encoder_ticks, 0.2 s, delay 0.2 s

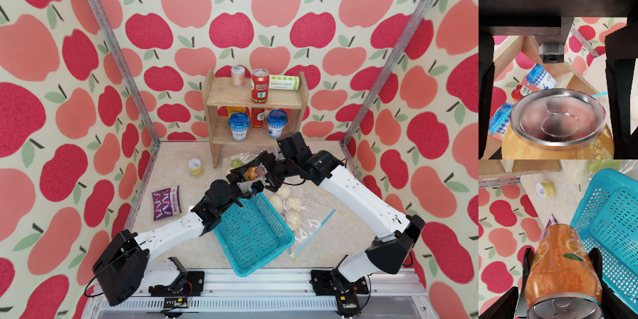R joints 43 90 97 -51 -21 82, 286 12 305, 28 70 -66, -44 -51 -74, 84. L joints -44 73 39 32 -3 47, 312 18 279, 75 -66 -3, -46 -49 -74, 67. Camera -118 68 878, 64 0 -77, 0 -100 0
2533,3068,3147,1467,1806,2984,84,1544,2878,2496,2416,2018,2586,67

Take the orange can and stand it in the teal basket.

2532,3067,3141,1471,1813,2993,50,1541,2876,2496,2416,2010,2586,50
